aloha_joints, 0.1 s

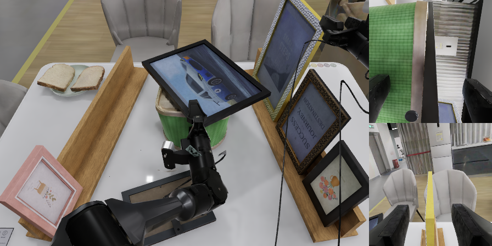R joints -14 112 -107 91 24 -81, 605 -352 377, 99 16 -4, 15 -98 -15, 48. L joints -51 130 -88 -69 -65 -43, 482 -13 183, 99 12 0, 0 0 100, 82. Camera 3 6 706, 67 1 -75, 0 -100 -1
[-0.885, 2.262, -1.537, -1.209, -1.134, -0.746, 0.98, -0.242, 1.958, -1.872, 1.580, 0.412, -1.415, 0.57]

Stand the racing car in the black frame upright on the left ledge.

[-0.885, 2.252, -1.537, -1.195, -1.121, -0.745, 1.00, -0.242, 1.958, -1.872, 1.580, 0.412, -1.415, 0.57]
